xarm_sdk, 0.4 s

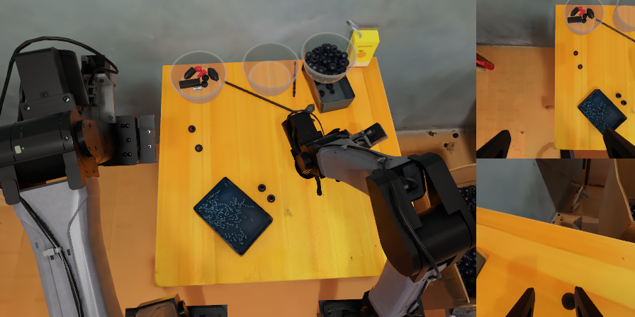R 358 -216 57, 39 -75 -53, -92 -38 -13, 40. L 275 246 317, 48 2 -88, 2 -100 -1, 92. Camera 8 59 834, 40 0 -92, -4 -100 -2
right.set_servo_cartesian([357.8, -216.3, 57.4, -165.9, -57.0, -79.3])
right.set_gripper_position(368)
left.set_servo_cartesian([274.9, 246.3, 317.1, -179.5, -28.9, 1.1])
left.set_gripper_position(850)

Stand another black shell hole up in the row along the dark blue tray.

right.set_servo_cartesian([352.3, -217.1, 39.6, -172.3, -57.5, -73.5])
right.set_gripper_position(371)
left.set_servo_cartesian([274.9, 246.3, 317.2, -179.6, -28.9, 1.1])
